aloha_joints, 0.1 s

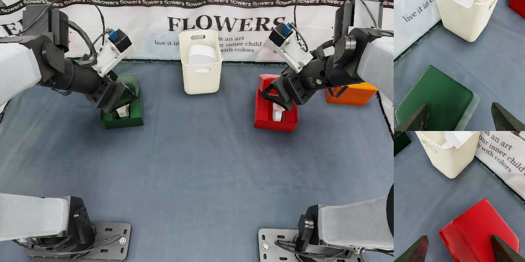R joints -6 80 54 -38 -32 -47, 321 -171 131, 41 49 -77, 76 -65 0, 78. L joints 5 77 49 -36 30 45, 307 173 120, 43 -46 -78, -73 -68 0, 77. Camera -84 -15 607, 50 3 -86, 4 -100 -1
[0.092, 1.337, 0.850, -0.625, 0.521, 0.783, 0.84, -0.096, 1.400, 0.937, -0.666, -0.558, -0.827, 0.84]

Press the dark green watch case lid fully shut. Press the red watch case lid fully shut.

[0.116, 1.296, 0.734, -0.564, 0.535, 0.793, 0.74, -0.115, 1.347, 0.778, -0.581, -0.555, -0.852, 0.73]
